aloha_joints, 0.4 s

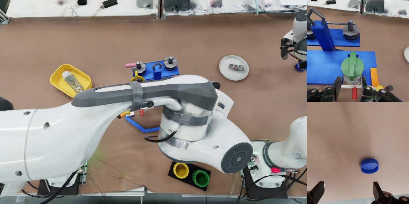R joints 103 -43 -111 -120 -81 101 -42, 503 -799 122, -14 -57 -81, 97 -25 0, 84. L joints -92 13 7 -96 38 104 -108, 204 -81 352, 64 11 -76, 18 -98 1, 36. Camera -14 30 934, 33 2 -94, 0 -100 -2
[-1.598, 0.233, 0.126, -1.683, 0.655, 1.811, -1.893, 0.43, 1.795, -0.752, -1.937, -2.098, -1.419, 1.761, -0.737, 0.99]

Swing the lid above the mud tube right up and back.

[-1.596, 0.228, 0.124, -1.679, 0.645, 1.800, -1.867, 0.43, 1.867, -0.908, -2.036, -1.879, -1.459, 1.793, -0.848, 1.00]
